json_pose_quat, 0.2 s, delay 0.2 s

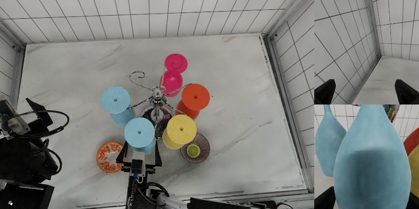R 253 55 145, 99 -15 0, -15 -99 2, 91. L 329 365 325, 80 59 -13, 54 -80 -27, 92. Camera 162 26 802, 32 -5 -95, -8 -100 2
{"right": {"position": [0.253, 0.055, 0.145], "rotation": [0.060, 0.706, -0.049, 0.704], "gripper": 0.091}, "left": {"position": [0.329, 0.365, 0.325], "rotation": [0.290, -0.739, -0.132, -0.594], "gripper": 0.092}}

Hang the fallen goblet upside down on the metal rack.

{"right": {"position": [0.230, 0.055, 0.155], "rotation": [0.024, 0.706, -0.048, 0.706], "gripper": 0.092}, "left": {"position": [0.328, 0.365, 0.325]}}
